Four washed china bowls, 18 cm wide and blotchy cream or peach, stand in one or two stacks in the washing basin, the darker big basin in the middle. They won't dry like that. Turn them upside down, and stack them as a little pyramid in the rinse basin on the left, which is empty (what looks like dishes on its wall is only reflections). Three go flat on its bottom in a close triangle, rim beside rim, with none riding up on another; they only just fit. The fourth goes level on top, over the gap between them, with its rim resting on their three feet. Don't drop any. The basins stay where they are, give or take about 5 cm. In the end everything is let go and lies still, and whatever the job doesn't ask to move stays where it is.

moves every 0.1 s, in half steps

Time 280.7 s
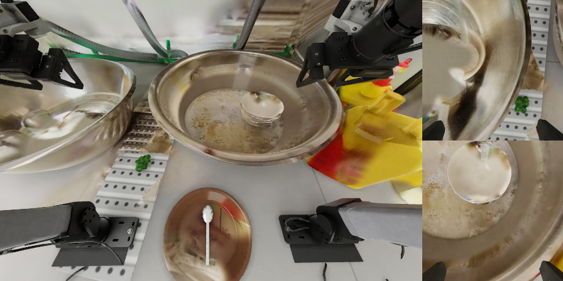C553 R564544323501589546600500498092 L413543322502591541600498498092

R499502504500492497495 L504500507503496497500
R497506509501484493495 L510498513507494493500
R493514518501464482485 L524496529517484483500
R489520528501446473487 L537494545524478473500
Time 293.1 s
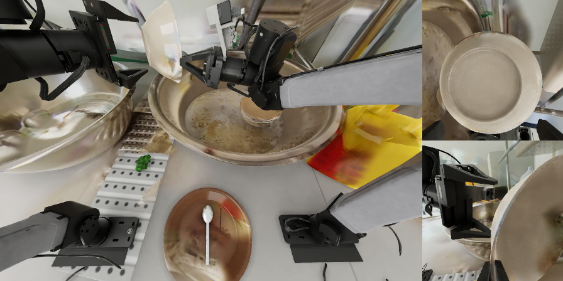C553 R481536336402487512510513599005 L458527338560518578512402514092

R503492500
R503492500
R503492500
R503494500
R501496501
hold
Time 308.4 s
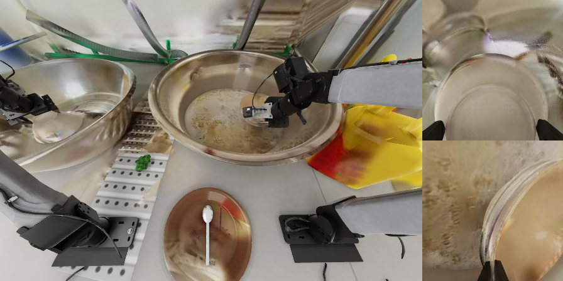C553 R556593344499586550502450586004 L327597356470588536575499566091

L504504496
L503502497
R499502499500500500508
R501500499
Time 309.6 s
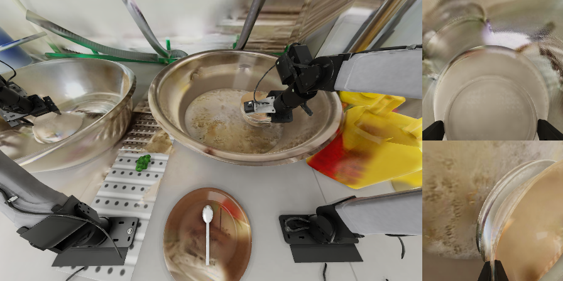C553 R555586344499588548502452588004 L328597354472590534575498566091

R431368545523510545496 L530400526516498501500
R400374557529512565496 L553380535524498498500
R364378563531512586496 L597356547535498495500
R340376570531510600496 L625332558547496492500
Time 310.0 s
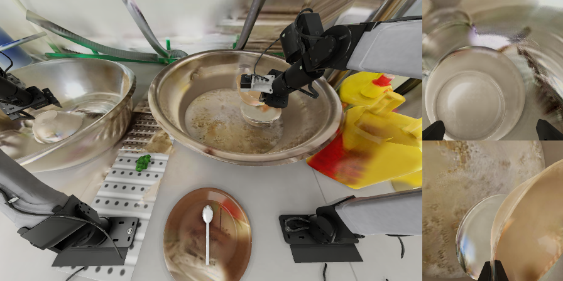C553 R543573349479581554522450584004 L336588358475589539575492566091

R328364573530504610496 L646330553554496488500
R326352576531500614496 L652346545553494482500
R334352562528494611496 L650366532552494475500
R341352546526488609496 L650374526553496474500
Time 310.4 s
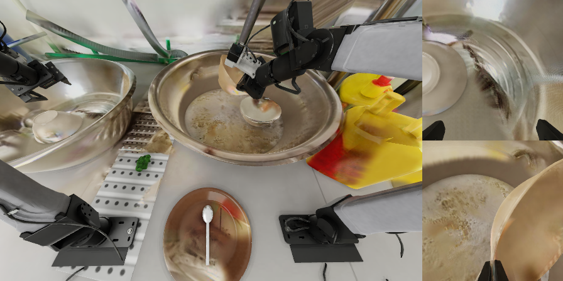C553 R521564355448563558547464581004 L361569363483581556574473562091

R353358528523482603496 L653374515553498471500
R363366509520476597496 L656370506553498468500
R374380489515468590496 L657368499555500464500
R384386473514462586496 L660372491553502460500
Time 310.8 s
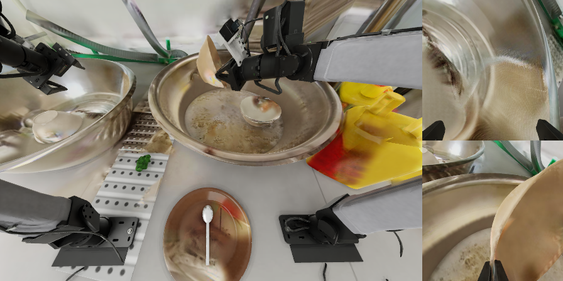C553 R505555356426540555553484583004 L383558362495573568570454555091

R393386458511458580496 L661382481550506454500
R404382443512454579496 L662386474549510450500
R417382430512450573496 L661388464546512447500
R427386420512448568496 L662390457543514444500
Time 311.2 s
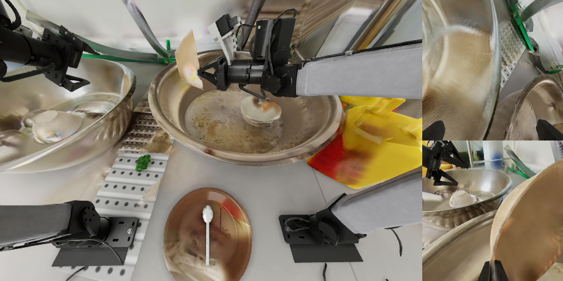C553 R490548348408514536538511592004 L412545355517558580557428540091

R444398423515452556496 L658392444539518440500
R455408426516458549496 L655394433536522437500
R472420440519468538496 L646402419530524435500
R482432452520476531496 L642404409526528433500
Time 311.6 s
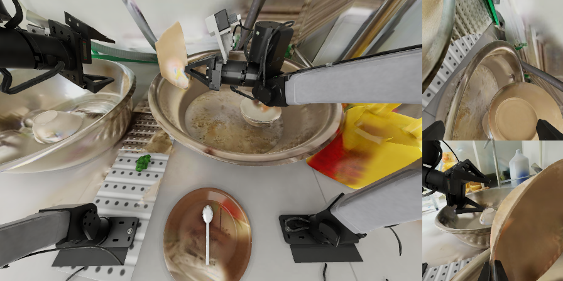C553 R483542339402497519518521596004 L436536344541541581538411526091

R488442466522484524496 L623416422522526437500
R491452475523488519496 L608424438518524445500
R493460482523492517496 L582440476515516459500
R494464486523496514496 L562452502514508469500
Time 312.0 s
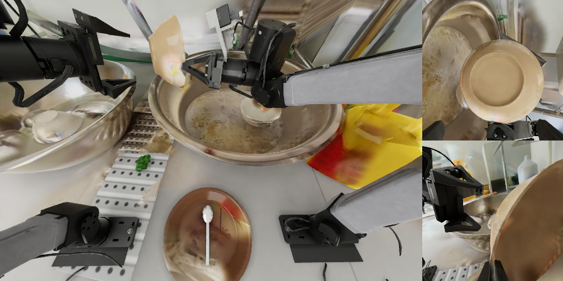C553 R482539337401493514513521597004 L452532335559528576520404521091

R496466487521498512496 L538456518515502479500
R497468489521498512496 L524464527515498487500
R496468490521498512496 L510466524515496490500
R497468492520498511496 L506464517515494493500
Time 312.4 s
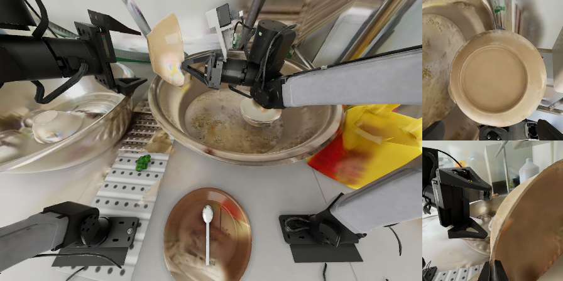C553 R482538336401491513511519598004 L457532337562526574516403521091

R498472493517500508496 L502460510517494494500
R501476496514500508496 L502460507517494494500
R501480499511502505496 L499462507517494494500
R503486500509502503496 L497464506515494493500
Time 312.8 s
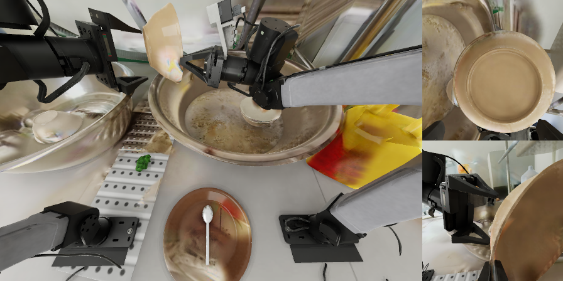C553 R482536336402487512510514598004 L457532338562525574515403520091

R501494501 L497464506514494494500
L497466506514496494500
L497470503513496496500
L499474501511498497500
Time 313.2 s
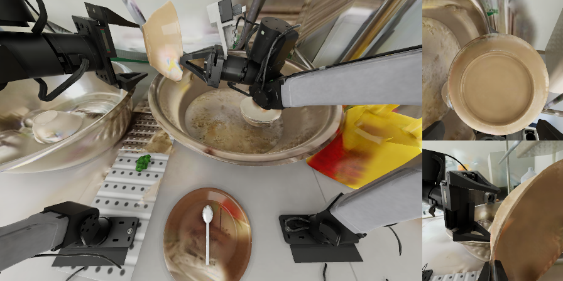C553 R482535336402486512510513599004 L457529339561521576513402517091

L499484499507498498500
L499490496
L499494496
L499496496
